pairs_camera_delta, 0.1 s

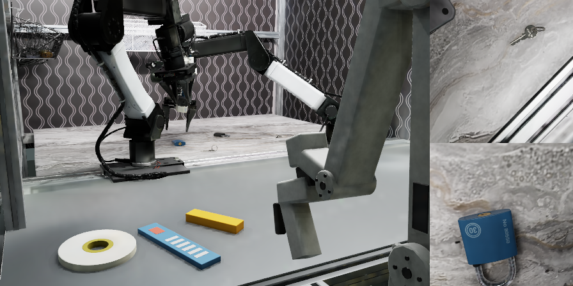R -123 -53 1290, -9 100 -4, -98 -10 -20, 61. L -91 -124 1103, 19 90 40, 93 -2 -38, 37. Camera 271, 0 -98 -21

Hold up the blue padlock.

R: position x=+5 y=+18 z=-11 rotation rx=-0.8 ry=+1.7 rz=-3.4 grip=+1 | L: position x=+5 y=-7 z=+0 rotation rx=+1.9 ry=+1.4 rz=-1.7 grip=-1
